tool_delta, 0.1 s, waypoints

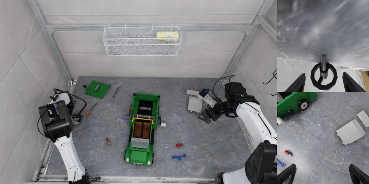R 341 717 452, -35 85 39, 73 -1 68, 93. L -459 868 409, -44 78 -45, 72 0 -69, 67. Camera 899, 0 78 63, 100 0 0

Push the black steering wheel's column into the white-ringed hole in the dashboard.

R500500500500499500501 L501500499500500499433
